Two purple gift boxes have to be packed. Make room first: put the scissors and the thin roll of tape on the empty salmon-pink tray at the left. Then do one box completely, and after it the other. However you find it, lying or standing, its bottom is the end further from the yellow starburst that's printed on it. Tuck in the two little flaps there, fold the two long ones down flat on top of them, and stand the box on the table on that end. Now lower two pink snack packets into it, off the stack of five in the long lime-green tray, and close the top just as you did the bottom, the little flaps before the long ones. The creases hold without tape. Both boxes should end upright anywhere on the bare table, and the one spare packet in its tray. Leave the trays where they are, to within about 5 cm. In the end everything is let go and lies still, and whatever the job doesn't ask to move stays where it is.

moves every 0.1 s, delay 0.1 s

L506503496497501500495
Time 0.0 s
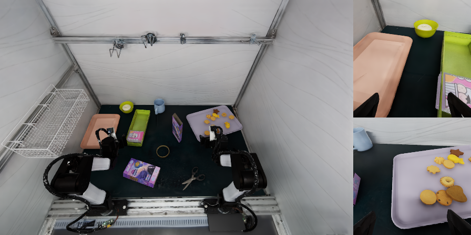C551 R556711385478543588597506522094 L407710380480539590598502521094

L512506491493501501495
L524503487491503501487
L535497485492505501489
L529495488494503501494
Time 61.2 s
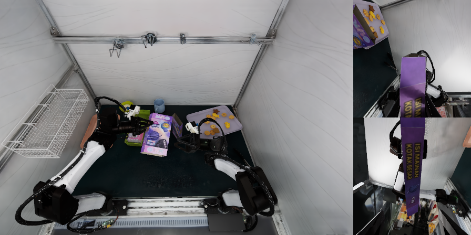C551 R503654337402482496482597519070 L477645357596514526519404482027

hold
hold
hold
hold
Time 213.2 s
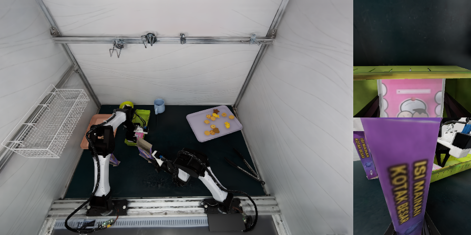C551 R463721349416512553554500584026 L438730389525597495490497401083

L516493501
L514493501
L513495502
L513496503
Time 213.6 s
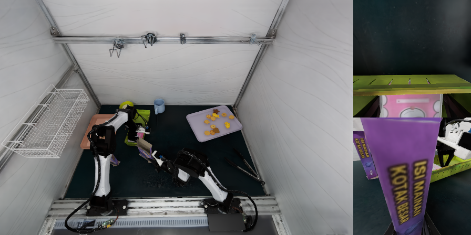C551 R463721349416512553554500584026 L441730388525597494490497401083

L511496503
L509499503
L507501502
L506501502
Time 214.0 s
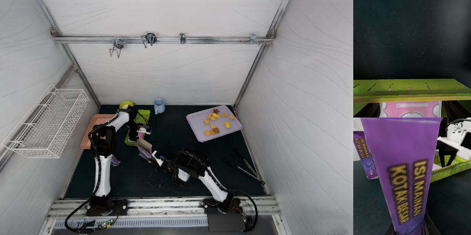C551 R463721349416512553554500584026 L442730388525597494490497401083

L506501501
L506500500
L506500500
L506500500
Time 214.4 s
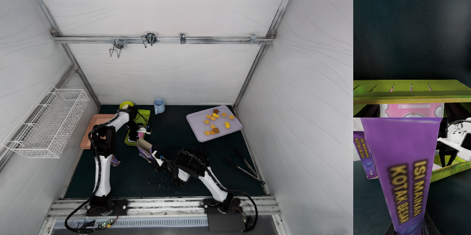C551 R463721349416512553554500584026 L443730389525597495490498400083

L506499499
L505499499
L503499500
hold
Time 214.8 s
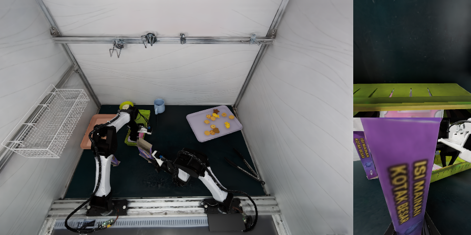C551 R463721349416512553554500584026 L444730388525597495490498400083

L500498501
L499498501
L499498501
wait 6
L501497501
L502496501
L502496501
L502496501
L501496501
L502496501
L502496501
L501497501
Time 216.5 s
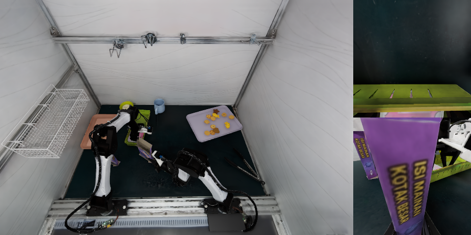C551 R463721349416512553554500584026 L444730389525597495491498400083

L501498500
hold
hold
hold
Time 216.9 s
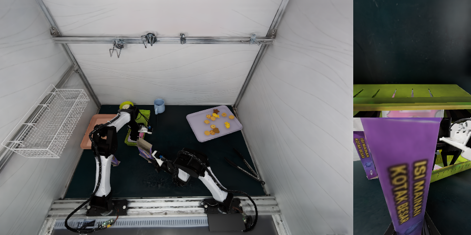C551 R463721349416512553554500584026 L445730389525597496491498400083

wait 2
L500499501500500500495
L500499500500500500495
L499500500500500500494
L499501499500500500494
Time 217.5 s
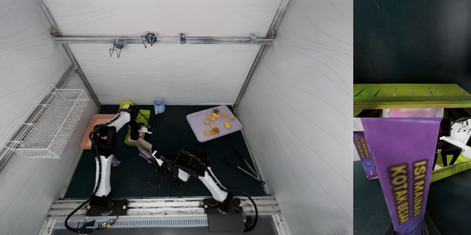C551 R463721349416512553554500584026 L445729389525597496491498400079

L499501499500500500494
L500501499500500500494
L500501499500500500494
L500501499500500500494
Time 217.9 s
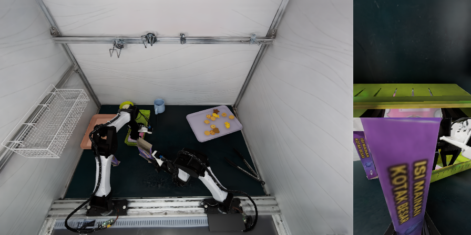C551 R463721349416512553554500584026 L445729389525597496491498400072

L499501499500500500495
L500501499500500500507
hold
hold
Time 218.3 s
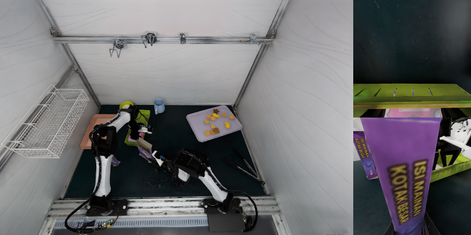C551 R463721349416513553554500584026 L445729389526597496491498400071

hold
hold
L499501499499500501514
L500501499499500501509
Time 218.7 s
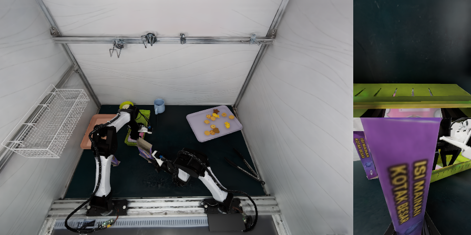C551 R463721349416513553554500584026 L445729389526597496491499400074

hold
L499502499
hold
hold
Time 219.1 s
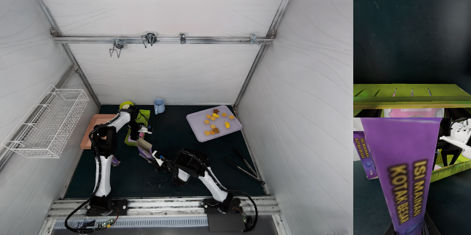C551 R463721349416513553554500584026 L445729389526597496491498400081

hold
L499503501
L499504502
L499504502
L500504502
L500504502
L500504502
L500504502
L500504502
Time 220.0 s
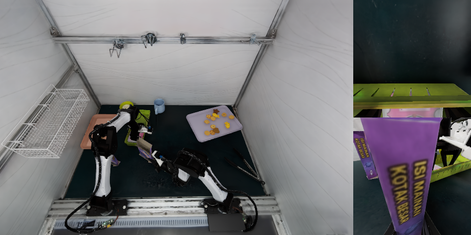C551 R463721349416513553554500584026 L445729388525597495491497400081

L500503502
L500501502
L500499503
L500499502
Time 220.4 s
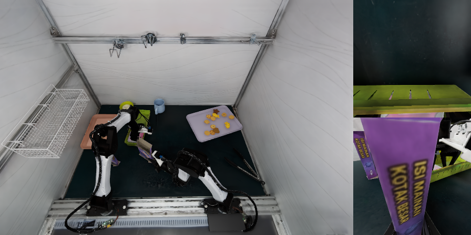C551 R463721349416513553554500584026 L444730388525597495491497400081

hold
hold
hold
hold
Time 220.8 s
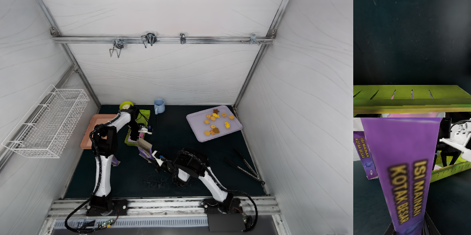C551 R463721349416513553554500584026 L445730389525597495491498400081

hold
L500499500500500500495
L500499500500500499495
L500499500500500500494
L500499500500500500494
L500499500500500500494
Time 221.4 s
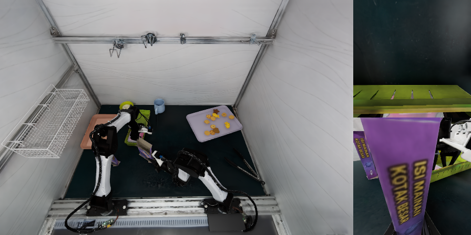C551 R463721349416513553554500584026 L445730389525597495491498400074

L500499500500500500494
L500500500500500500495
L500500500500500500495
L500500500500500500507
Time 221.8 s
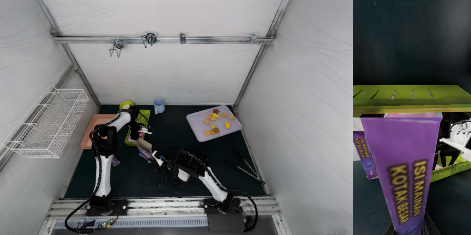C551 R463721349416513553554500584026 L445730389525597495491498400072

hold
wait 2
L500493496499500500500
L499487493497500500500
L499477493497500500500
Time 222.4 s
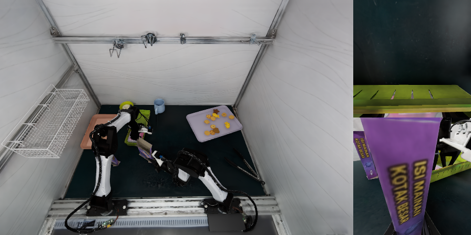C551 R463721349416513553554500584026 L444730389525597495491497400072

L500469494
L500469497500500500500
L501470500501500499500
L500477498
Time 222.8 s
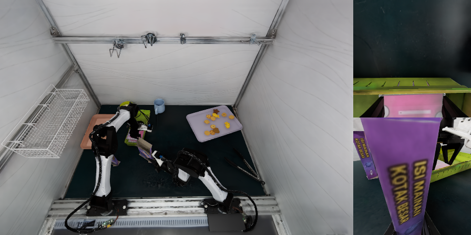C551 R463721349416513553554500584026 L445724389525597495491497400072

L500482498
L500488495
L500489495
L500489497
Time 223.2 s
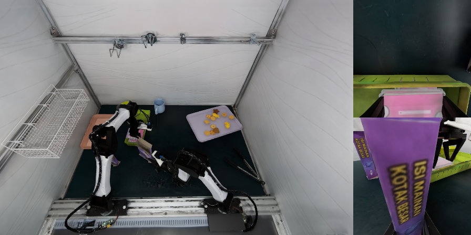C551 R463721349416513553554500584026 L445722390525597495491497400072

L500489497
L500489498
L501490499
L501491500
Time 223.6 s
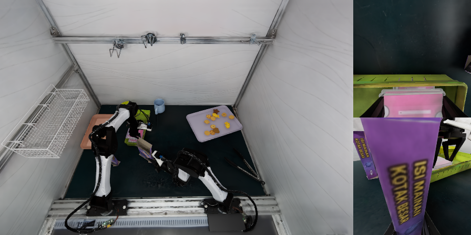C551 R463721349416513553554500584026 L445721389525597494491496400072

L501495500
hold
L501502499
L501503499
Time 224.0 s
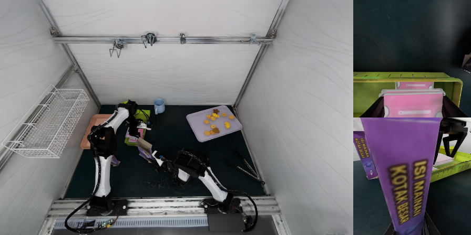C551 R463721349416513553554500584026 L445718389525597496491498400072

L501503499
L500503500
L500503500
L500502500
L500503499
L500503500
L500503500
L500502500
hold
L502493501501499499500
L504484502501499497500
L511476512506496491500
L517469522511493485500
L520463526514489481500
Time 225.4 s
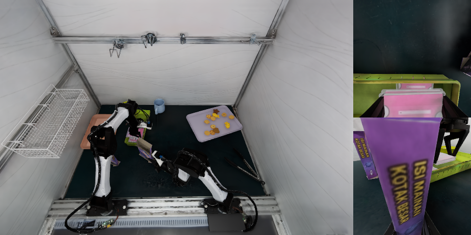C551 R463721349416513553554500584026 L447717390529596497492499400072

L521457529517487479500
L518453527518486479500
L517452528518485479500
L516450527518485479500
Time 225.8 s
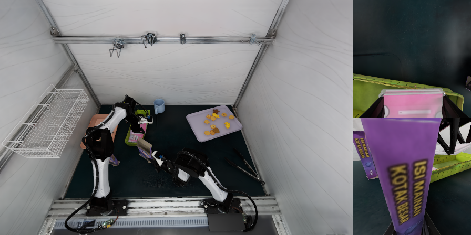C551 R463721349416513553554500584026 L453708395545589512503511401072

L516447527519485478500
L516444523519485478500
L516440521520485478500
L516436517521484478500
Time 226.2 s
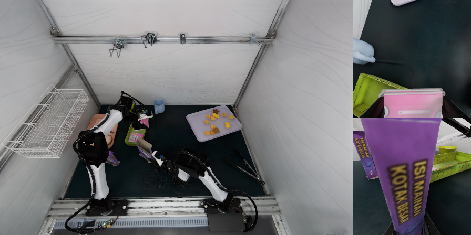C551 R463721349416513553554500584026 L457697398557577530520522405072

L518434513522484478500
L517433507522484477500
L520431503522485476500
L519432497522486476500
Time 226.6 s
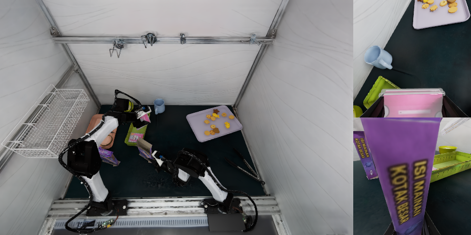C551 R463721349416513553554500584026 L460684397563561549540529413072

L516433493522485475500
L511437488522485475500
L507438485522484474500
L502440482522484473500
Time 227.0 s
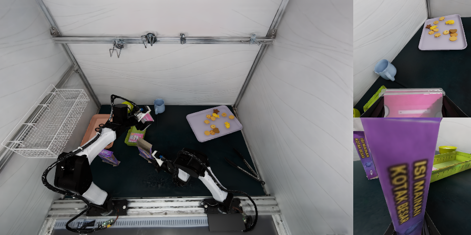C551 R463721349416513553554500584026 L466672390567540562555529422072

L499442479522485472500
L497449488519487478500
L494451485518488477500
L491454480518488476500
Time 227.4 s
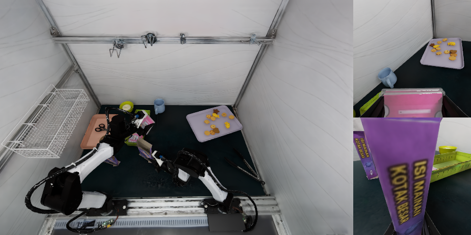C551 R463721349416513553554500584026 L468664380567519572567526431072

L490462481516490479500
L488462476517490478500
L485461474518489477500
L485467473516490478500
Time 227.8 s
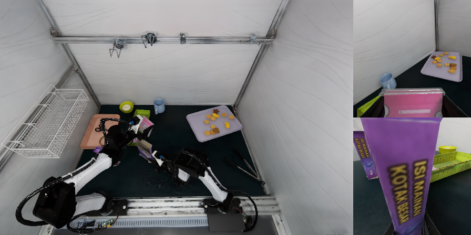C551 R463721349416513553554500584026 L467662372564503577575519437072

L482469471515491478500
L479471470515491477500
L479476470514492479500
L481481472513494481500
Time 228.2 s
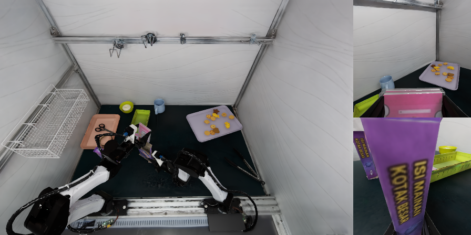C551 R463721349416513553554500584026 L464662361560489579580512441072

L483482477512494483500
L485485480511495485500
L489487488508496488500
L490487496507496491500
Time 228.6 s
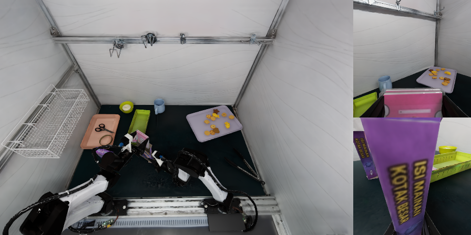C551 R463721349416513553554500584026 L462665354558481579581506442072

L492488500505496493500
L494493501504496495500
L494496502503496496500
L495496502503496496500
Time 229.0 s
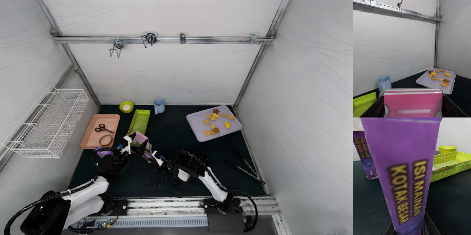C551 R463721349416513553554500584026 L461666353557479579582505442072

L495496502503496496500
L495495502503497496500
L495493501503497496500
L494490501504497496500
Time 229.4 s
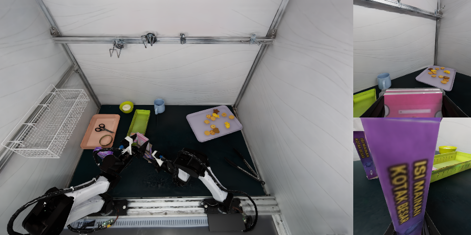C551 R463721349416513553554500584026 L461669353558482580582505442072

L494488501505496495500
L494487501505496495500
L494487501505496495500
L494486501505497495500
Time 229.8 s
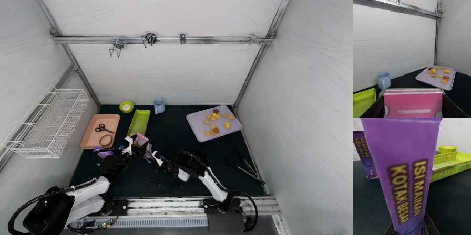C551 R463721349416513553554500584026 L461669353557481580582505442072

L495488501504497496500
L496492501503498497500
L497495501
L499497500
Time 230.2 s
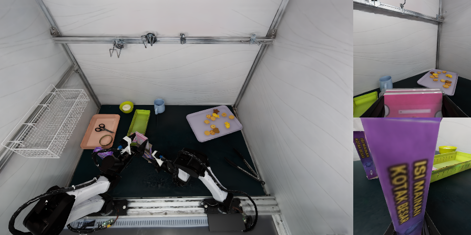C551 R463721349416513553554500584026 L460666353555477580583504444072

hold
hold
hold
hold
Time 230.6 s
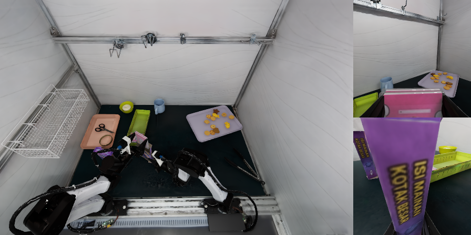C551 R463721349416513553554500584026 L460666353554476580583504445072

L499501500500500499500
L498502501501500498500
L498508501
L498513502499499500500
L499514501
L499511500500500500500
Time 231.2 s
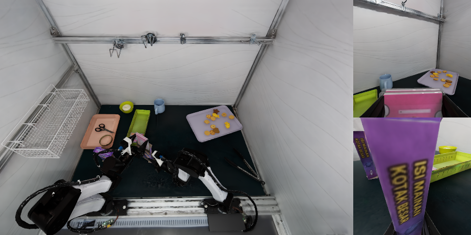C551 R463721349416513553554500584026 L460670354554477581583502445072

L499512501
L499512500500500501500
L498506500
L498503500501500500500
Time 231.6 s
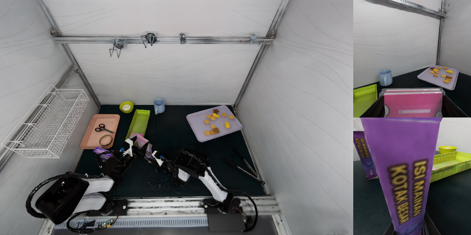C551 R463721349416513553554500584026 L460675354555480581583502445072

L498504501500500500500
L498507501499499501500
L499510502498499502500
L499510502
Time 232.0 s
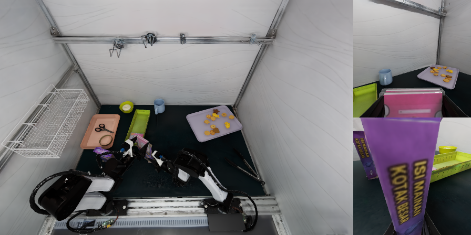C551 R463721349416513553554500584026 L460677354555480582583502445072

L499510502498500502500
L499506501
L499502500
L498501501
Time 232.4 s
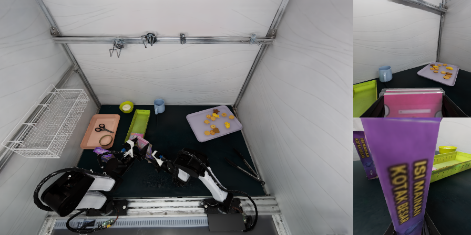C551 R463721349416513553554500584026 L460679354555483582583502445072

L498501501
L498501501
L498501501
hold
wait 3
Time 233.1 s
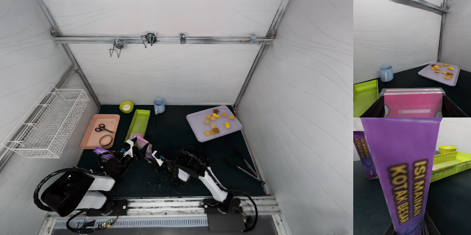C551 R463721349416513553554500584026 L460679354554483582584502445072

hold
L501514500495500503500
L501527500490500506500
L501535500485500509500
L501540499482499511500
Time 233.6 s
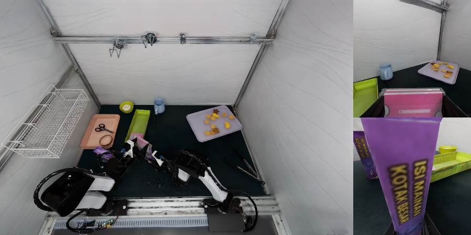C551 R463721349416513553554499584026 L460682354555486583584501445072

L500533498482499511500
L499528498483499511500
L499527499482499511500
L499527499482499512500
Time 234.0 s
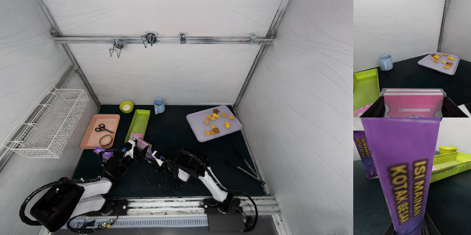C551 R463721349416513553553499585026 L459685354555497584584501445072

L500527498481499513500
L499527498481499513500
L498527497480499513500
L497527496480499514500
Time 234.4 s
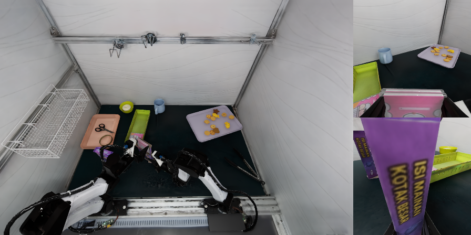C551 R463721349416513553553499585026 L459686354555509583583500445072

L496527494479499515500
L496526493478499516500
L495527492477499517500
L494527490476499518500
